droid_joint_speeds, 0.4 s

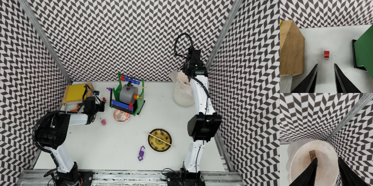R joints -2 116 128 -44 23 -16, 556 -392 337, 75 -43 -50, -21 -88 43, 50. L joints -10 107 48 28 -3 -2, 479 235 64, 85 -9 -52, -11 -99 0, 40. Camera -103 -68 887, 63 2 -78, 1 -100 -1

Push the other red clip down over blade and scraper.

[0.00, 0.00, 0.00, 0.00, 0.00, 0.00, 0.46, 0.00, 0.00, 0.01, 0.00, -0.01, 0.01, 0.58]
